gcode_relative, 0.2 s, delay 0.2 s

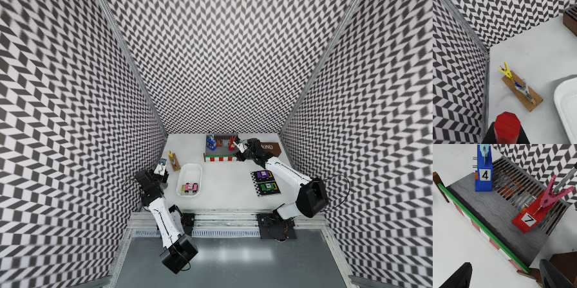R 388 -83 206, 65 46 -61, 68 -71 19, 64. L 249 398 225, 91 8 -41, -10 -91 -40, 14. Camera -112 59 896, 63 1 -77, 0 -100 -1

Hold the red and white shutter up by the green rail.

T1 G91 G1 X1.1 Y0.7 Z-1.2 A-1.5 B1.6 C3.9 S63.9
T2 G91 G1 X-0.3 Y-1.2 Z18.0 A-0.2 B-0.1 C-0.2 S0.0
